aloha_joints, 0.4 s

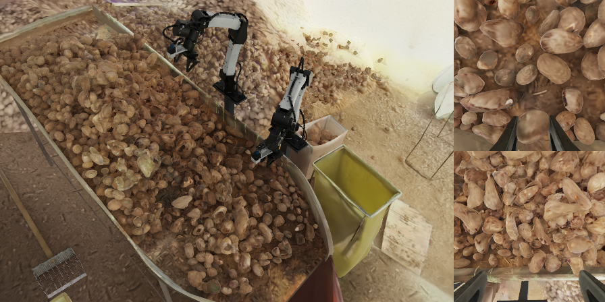R joints -13 76 98 -83 -6 -10, 275 -276 312, 48 -1 -87, -2 -100 0, 94. L joints 24 78 56 -48 8 24, 280 329 117, 37 1 -93, -2 -100 -2, 32. Camera 1114 997 1516, -42 -47 -78, -75 66 0
[0.417, 1.362, 0.979, -0.841, 0.142, 0.418, 0.34, -0.235, 1.335, 1.718, -1.457, -0.107, -0.182, 1.00]

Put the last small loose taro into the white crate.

[0.885, 1.361, 1.167, -1.174, 0.127, 0.538, 0.00, -0.235, 1.335, 1.718, -1.457, -0.107, -0.182, 1.00]
